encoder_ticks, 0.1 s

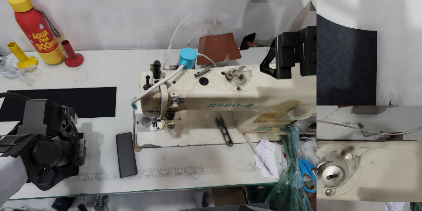R joints -14 77 99 -85 -5 -12, 269 -259 307, 47 -2 -88, 0 -100 2, 92. L joints -1 69 30 -37 0 -1, 212 207 20, 25 0 -97, 0 -100 0, 34. Camera 65 0 552, 48 -6 -88, -6 -100 4
1891,2920,3173,1082,1994,1911,92,2034,2834,2386,1629,2052,2036,34

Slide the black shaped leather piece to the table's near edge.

1891,2920,3173,1082,1994,1911,92,2027,2840,2376,1642,2048,2033,34
